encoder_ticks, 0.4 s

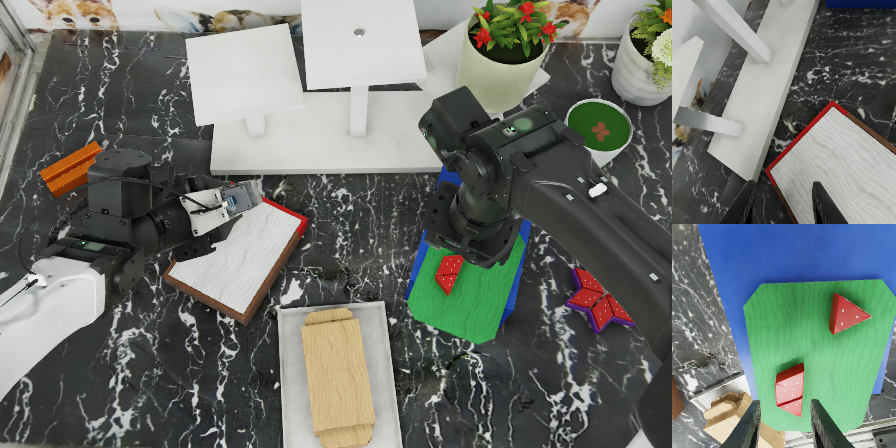R joints 29 102 89 -73 -1 54, 299 -132 131, 5 4 -100, -41 -91 -6, 37. L joints -12 86 43 3 24 58, 372 163 109, 61 -52 -59, -79 -34 -51, 39. Camera -17 6 836, 44 1 -90, 2 -100 -1
2378,3209,3060,1219,2037,2658,37,1915,3026,2533,2085,2322,2705,39

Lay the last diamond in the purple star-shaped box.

2383,3212,3048,1224,2047,2669,38,1915,3026,2533,2085,2322,2705,40
